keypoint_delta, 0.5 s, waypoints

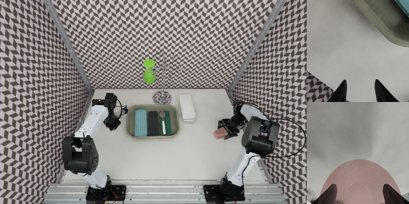R 436 847 434, -27 95 -12, 27 -5 -96, 69. L -245 768 444, -9 99 12, 71 15 -69, 42. Camera 897, 0 77 63, 100 0 0

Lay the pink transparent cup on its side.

R500519506487492498483499512 L500500500497499503503501497
